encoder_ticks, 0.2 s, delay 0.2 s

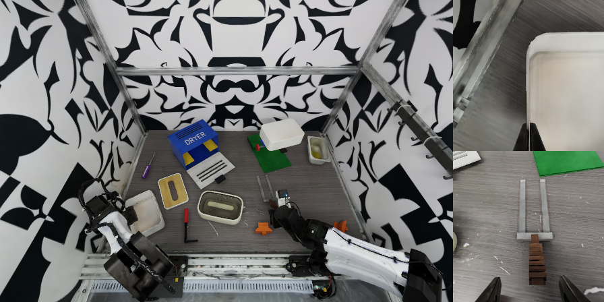R joints 53 48 21 -24 30 33, 203 -169 86, 72 14 -68, 17 -99 -3, 60. L joints 51 64 35 -39 10 20, 171 471 66, 36 17 -92, 49 -87 3, 4. Camera -115 53 894, 62 -1 -78, 0 -100 0
2651,2597,2283,1771,2385,2429,60,2626,2772,2442,1601,2163,2273,4

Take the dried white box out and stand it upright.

2652,2601,2276,1748,2391,2442,60,2632,2781,2414,1657,2159,2277,32
